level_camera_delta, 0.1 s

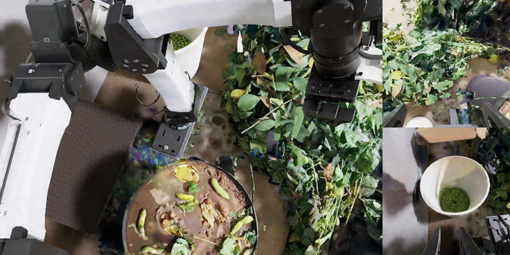R -160 552 357, 27 62 74, 89 12 -43, 25. L 238 468 186, 42 89 -16, -36 0 -93, 95. Camera 962, -1 96 27, 100 1 0

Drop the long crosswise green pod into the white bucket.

R462494407473487520501 L500500500
